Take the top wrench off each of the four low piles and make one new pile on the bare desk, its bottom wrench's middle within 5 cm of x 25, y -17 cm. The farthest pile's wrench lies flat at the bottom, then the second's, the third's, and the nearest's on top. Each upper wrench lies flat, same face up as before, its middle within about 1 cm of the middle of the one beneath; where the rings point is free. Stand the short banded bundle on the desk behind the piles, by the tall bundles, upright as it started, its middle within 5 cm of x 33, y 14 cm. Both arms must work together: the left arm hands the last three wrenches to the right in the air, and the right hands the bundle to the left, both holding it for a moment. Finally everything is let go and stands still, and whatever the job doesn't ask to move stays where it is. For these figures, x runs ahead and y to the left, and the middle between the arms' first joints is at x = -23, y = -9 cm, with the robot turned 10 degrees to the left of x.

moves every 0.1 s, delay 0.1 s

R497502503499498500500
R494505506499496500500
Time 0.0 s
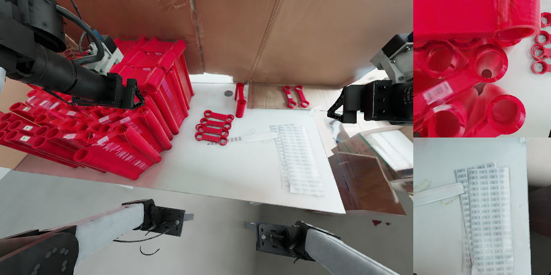C560 R579567300509590543599498484093 L441565319507588547599501484092

R485511514497491499500
R478515520496486499500
R469522529495480498495
R464527534494476498495
R456532539494470498494
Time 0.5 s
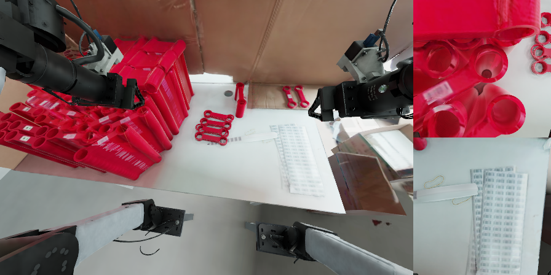C560 R570573308502592540600498501090 L441565319507588547599501484092

R452535542494467499500
R449536543495465500494
R447535544497463501500
R447529545500463503495
R447523546503463504500
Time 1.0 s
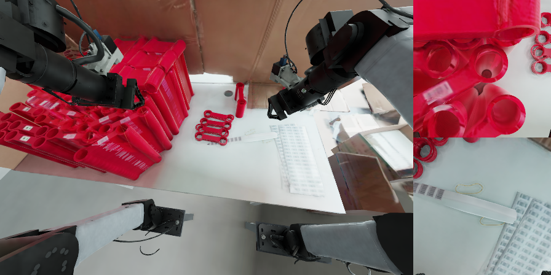C560 R551591325489596527591499542081 L441565319507588547599501484092

R447520546505464506495
R447520544505465506500
R449520542506466507495
R450519541507467508500
R453516538507469508500
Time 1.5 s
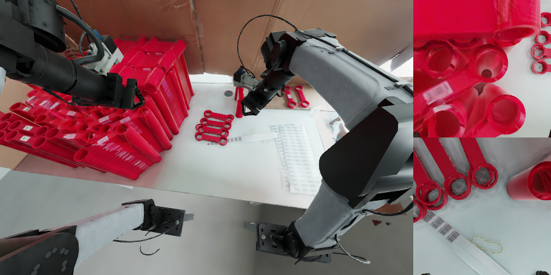C560 R530606344474595518563502578073 L441565319507588547599501484092

R455514536507471508500
R461511529507475508500
R466509523506478508500
R474503516505483507500
R478500512504487506500
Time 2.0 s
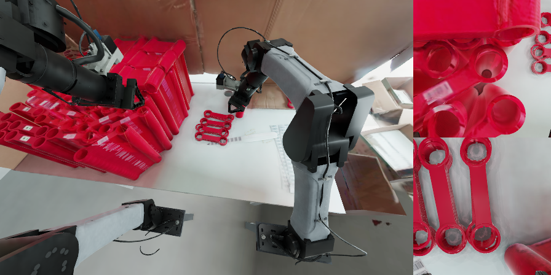C560 R519614354465593514541502591073 L441565319507588547599501484092

R483496506503491505500
R487495504503494504500
R489494502502496504500
R490495502502496504500
R490494502502497504500
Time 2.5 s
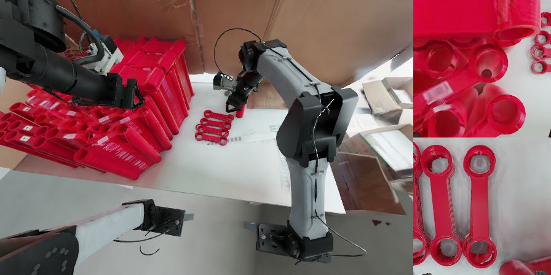C560 R516615356462592513534501594073 L441565319507588547599501484092

R491495502502497503500
R491495502502497503500
R491495502502497503500
R491495502502497503500
R491495502502497503500
R491495502502497503500
R492495502502498503500
R494496502501499503500
R497498502
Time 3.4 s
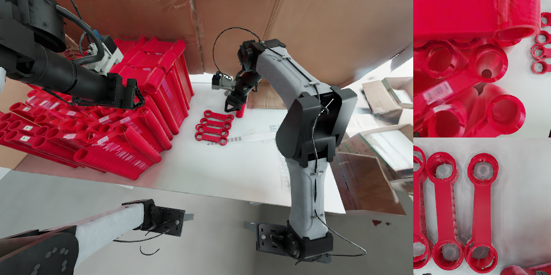C560 R514614356460591513532500595073 L441565319507588547599501484092

R498498502
hold
hold
hold
hold
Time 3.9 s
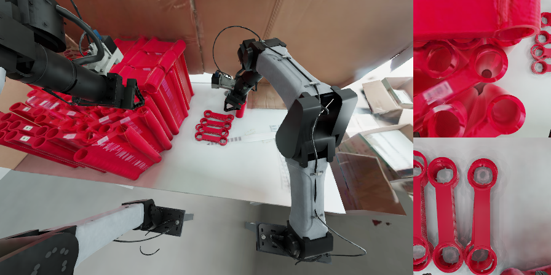C560 R514613356459590514532500595073 L441565319507588547599501484092

hold
hold
hold
hold
R499503500500500499464
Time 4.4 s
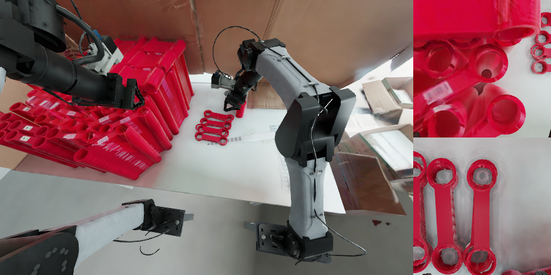C560 R514613357459590514532500595073 L441565319507588547599501484092

R497506501499500499464
R493514502499500499483
R489521503
R485529504499501498500
R484537501496502497500
